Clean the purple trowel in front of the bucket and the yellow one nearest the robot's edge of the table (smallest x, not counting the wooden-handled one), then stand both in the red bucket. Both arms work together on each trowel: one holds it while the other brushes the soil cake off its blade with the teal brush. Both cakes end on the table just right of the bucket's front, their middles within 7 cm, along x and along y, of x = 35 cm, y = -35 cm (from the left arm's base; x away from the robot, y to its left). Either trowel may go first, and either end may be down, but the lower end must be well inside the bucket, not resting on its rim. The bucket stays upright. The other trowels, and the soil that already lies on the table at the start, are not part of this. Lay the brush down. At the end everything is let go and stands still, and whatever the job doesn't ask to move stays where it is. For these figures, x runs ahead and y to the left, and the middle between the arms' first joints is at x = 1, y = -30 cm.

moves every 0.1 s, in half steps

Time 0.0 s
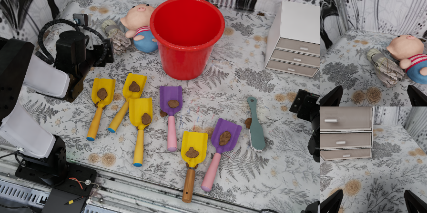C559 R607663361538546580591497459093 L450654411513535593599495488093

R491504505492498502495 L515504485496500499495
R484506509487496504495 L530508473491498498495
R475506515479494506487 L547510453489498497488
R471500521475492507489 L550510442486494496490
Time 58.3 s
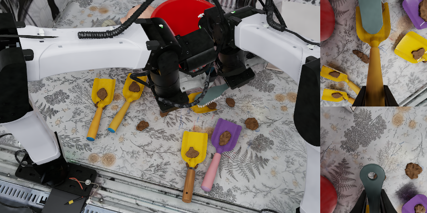C559 R551659372531594515535504406021 L504651351509598515532512406025

R550508515508504485490 L509498502
R552512514505502488490 L509498502
R554514516504502491490 L509498502
R551514517504500493490 L507500502
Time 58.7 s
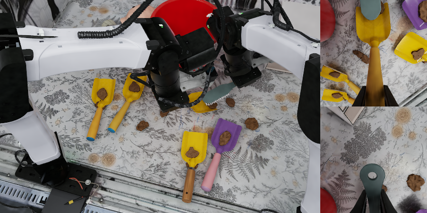C559 R557661375534593517533505406021 L504651351510598516532512406025

R546514516502498493490 L506500500
R549494519500496494490 L506500500
R554474522498496494490 L504500501
R559466525496496495490 L504500501
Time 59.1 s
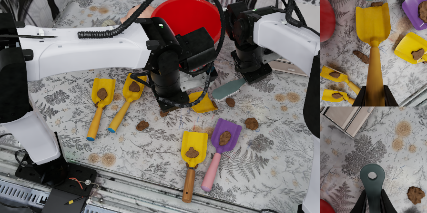C559 R565660378534592517533506406021 L504651351510598516532512406025

R557466525 L504500501
R550480515494496495490 L504500501
R539494505493496496490 L504500501
R530498504493496496490 L504500501
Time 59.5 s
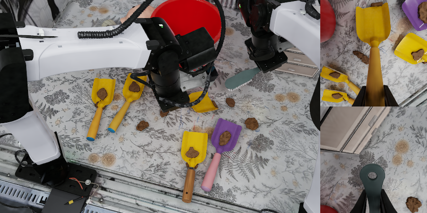C559 R573656382535592518533506406021 L504651351510598516532512406025

R524498504495496497490
R520496505
R518496503
R516496506
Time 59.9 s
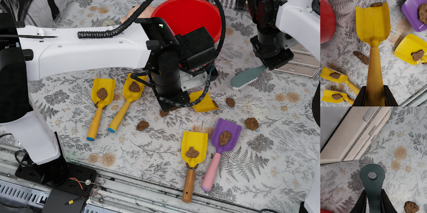C559 R576655383535592517533505406021 L505651351511598516532512406025

R514496506
R514498504
R509500502
R504502499
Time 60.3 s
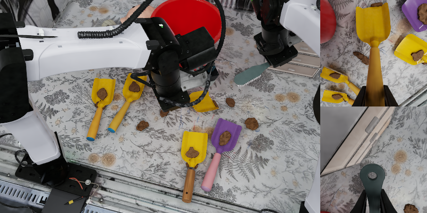C559 R579654385536592517534505406021 L505651351511598516532512406025

R501504498
R499504498
R499504498
R499504498
R499504498
R499504498
R499504498
R499504498
R500504500
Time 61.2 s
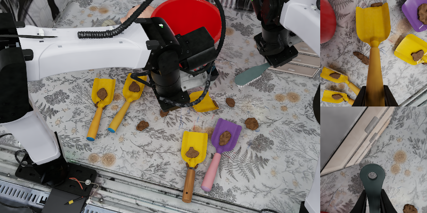C559 R579654384536592517534504406021 L505651351511598516532512406025

hold
hold
hold
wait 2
R493504498499504504490 L500480506504506499490
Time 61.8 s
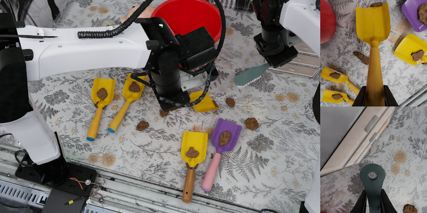C559 R579654384535592516534504406021 L505651351511598516532512406025

R488512495496508509490 L500460515507512496490
R479520493496514516490 L496434524511520495490
R474528491495518520490 L488418531515524494490
R471530487496522524490 L483406534517526493490
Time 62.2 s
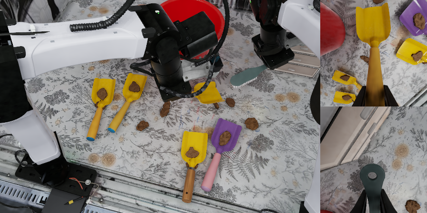C559 R577656384531594514531503405021 L507644354515597519526514404025

R476522490497518520490 L479422523513522496490
R477522492498520521490 L478422525516522497490
R476528495494520523490 L475424528516524499490
R474534495493522525490 L473416535518524499490
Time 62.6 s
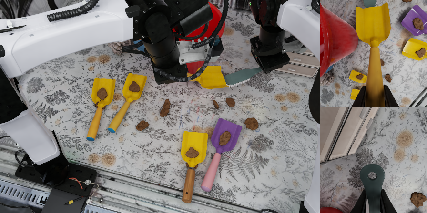C559 R573660383521597509522505403021 L506631360521595524515522403025

R476528496493518521490 L475426528516520497490
R476528495494518523490 L474430532516518499490
R475526499494520523490 L470434540517518501490
R473530501493522525490 L469428553520518503490
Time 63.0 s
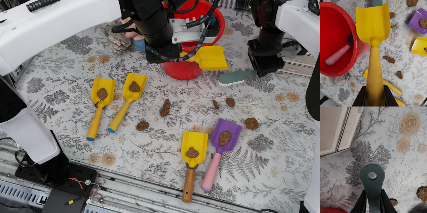C559 R570665384511599505514503401021 L504620367525592531508530405025

R480526502493518521490 L474444541516514504490
R480528497493516521490 L473456545515514508490
R482528497493516521490 L472470554512512513490
R481532499492518521490 L468470570513510515490
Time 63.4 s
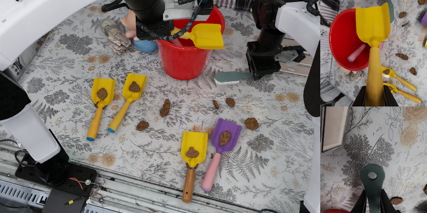C559 R568669384503600502508501400021 L501612374527589537503537407025

R485528500494516516490 L474476555512508513490
R488528501496512514490 L477482557511510518490
R490524501499510511490 L478488562512512519490
R492526500498508509490 L480490575512510521490
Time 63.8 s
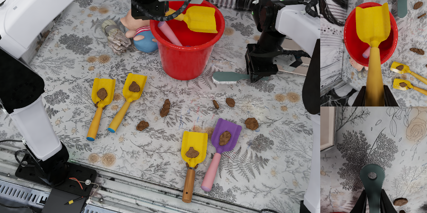C559 R567672384497600499503499400021 L498607385523588542498544410025

R493532496497506505490 L487516577508510527490
R495536491495504504490 L498534573503512530490
R495532489494504502490 L500538552499512525490
R495526491496504501490 L502548549497512526490
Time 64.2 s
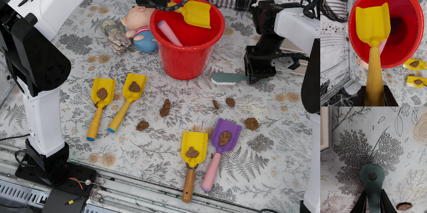C559 R567675385495600500502500400021 L499612398513589544487545412025

R497520490 L501552548497512526490
R497518488 L501538541497510520490
R497514488 L506554534492512521490
R497514488 L506566527488514524490
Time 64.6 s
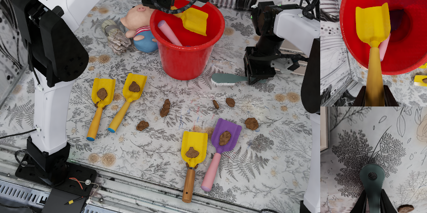C559 R567676385495600500501500400021 L501618404507591542478542412025

R497512488 L506554519489512520490
R497512488496504501490 L504562513487512520490
R496512487494504502490 L504558505487512518490
R496512487494504502490 L503546503488510516490
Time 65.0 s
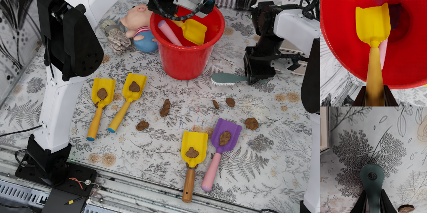C559 R567676385495600500501500400021 L503628407501593537469535412025

R496512487494504502490 L502544501487510514490
R496512487494504502490 L501540498489510513490
R496512487494504502490 L500536494489508512490
R498512486 L500534494491508511490
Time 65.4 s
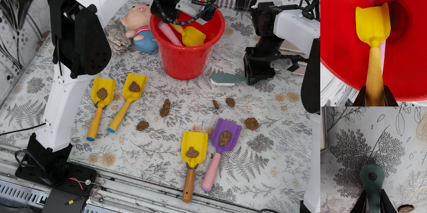C559 R566677385494600499500499400021 L504634409497594533464529411025

R497510490 L500530494491506511490
R498506494 L500528494490506509490
L500528494492506509490
L498528492490506509490
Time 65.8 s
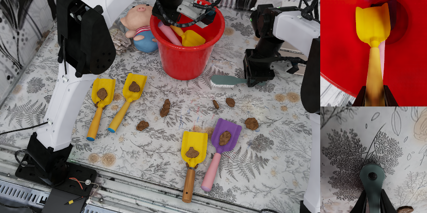C559 R566678384494600498499498400021 L505636409495595531462527412025

L497524490492504509490
L497526490492504509490
L497524488492504509490
L497518490492504507490
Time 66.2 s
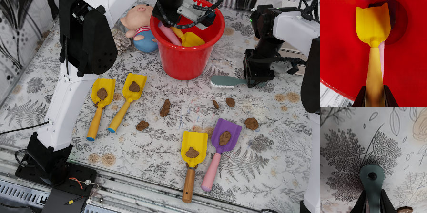C559 R566678384494600498499498400021 L505638410494595530460525412025

L495518491493502506490
L495516491493502506490
L497514488493502506490
L495514489493502506490
L495514489493502506490
L495514489495502504490
L495514489495502504490
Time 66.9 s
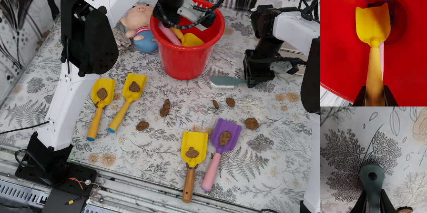C559 R566678384494600498499498400021 L505639410493595529459524412025

L495514489495500504490
L497508490
L499506490
L497506490
L497506490
L497504490
L497504490
L497504490
L497506490
L497504490
L497506490
L497504490
L497504490
L495504491
L496506493
L496506493
L497504490
L497512490
L497518490
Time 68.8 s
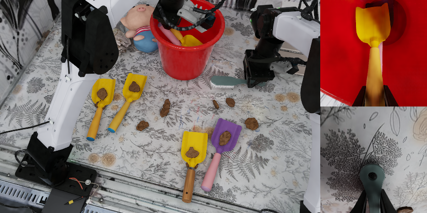C559 R566678384494600498499498400021 L505641409493596528459523412025

L500524492
L500520492
R501498502502500499517 L498510492498500501520
R501498502502500499517 L496504495498500501520
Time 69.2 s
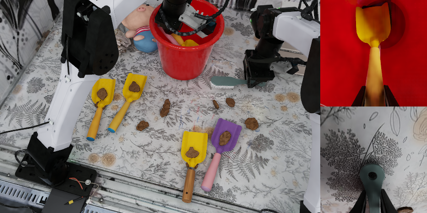C559 R566678384494600498499498400029 L506643409492596528457522412034

R501498502502500499515 L494502495498500501518
L494502493
R501496502 L494502495
R501496502 L494502493
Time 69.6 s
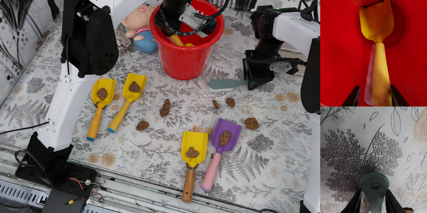C559 R566679384494600498499498400036 L506643409492596528457522412044

R502484501 L492494494
R502472501 L492486494
R502436501 L488468495501496498500
R502402501 L486452494505494494500
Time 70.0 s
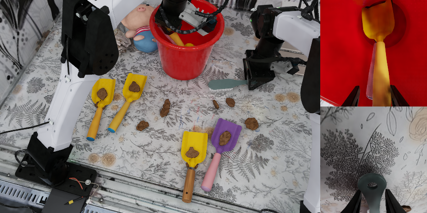C559 R566676383494600497499497400036 L506641409493595529458524413044

R501388504 L476434490507488490500
R503392497 L471410486513484482500
R503422489 L461400474515482481500
R503450489 L455408465512484484500
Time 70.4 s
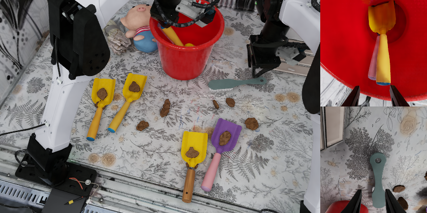C559 R566665385494600499499499400036 L504634407496594533462529412044

R503468489 L458436464507488488500
R503472495 L466462470504490491500
R502472499 L473482479501492496500
R501472504 L479484483501492496500
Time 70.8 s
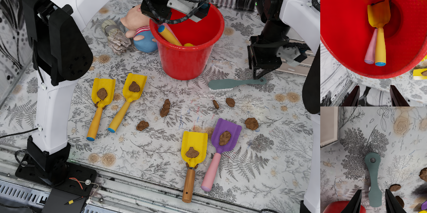C559 R566665383494600496499496400036 L499625402499593536466534412044

R501472504 L479484485503494495500
R501472504 L478482481501494496500
R501472504 L478480481503494495500
R502472506 L480478483503496495500
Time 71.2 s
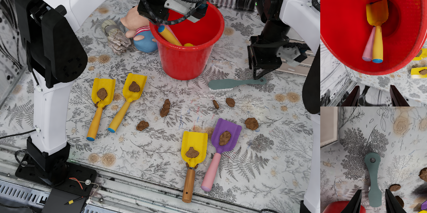C559 R566665383494600496499496400036 L497624400499593536467534412044

R502472506 L480482481501496496500
R501472504 L482484482
R501472504 L486488487
R501474504 L487490489
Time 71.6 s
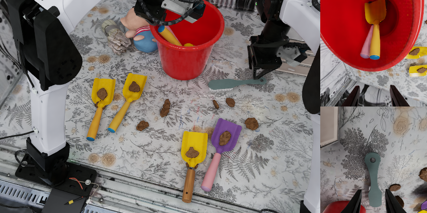C559 R566664383494600496499496400036 L496623399500593536467534412044

R501474504 L490490493
R501474504 L490492493
R501474504 L490490493
R501474504 L490490493
R501474504 L490490493
R501476504 L490490493
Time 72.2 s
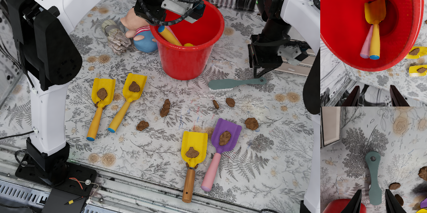C559 R566663383494600497499497400036 L496623399499593536467534412044

R501484504 L490490493
R501494502 L492490494
L495494497
hold
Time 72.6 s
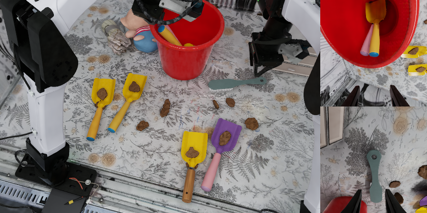C559 R566661384494600498499498400036 L495621398500593537469536412044

L498504501
L498504501
L499504502
L499504502
L498504501
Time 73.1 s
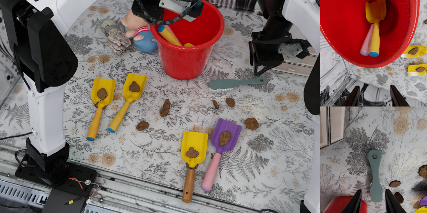C559 R566661384494600499499499400036 L495621398500593537469536412044

L500504500
L500504500
L500504500
L500504500
